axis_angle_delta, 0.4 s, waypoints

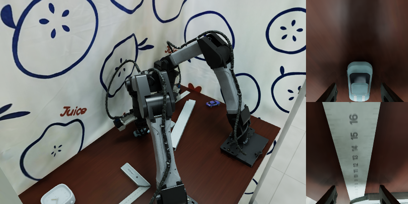R 381 -190 19, -2 29 -96, -100 2 2, 58. L 346 8 24, -2 1 -100, 90 -43 -2, 60. Camera -190 532 743, 53 -60 -60, -75 -66 0

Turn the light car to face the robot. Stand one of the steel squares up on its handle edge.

right position: 0.2 -0.1 -1.3; rotation: -0.11 -0.99 -0.08 0.8; gripper: 5.8
left position: 0.0 -0.1 -1.4; rotation: -0.17 -0.10 -0.98 0.5; gripper: 6.0
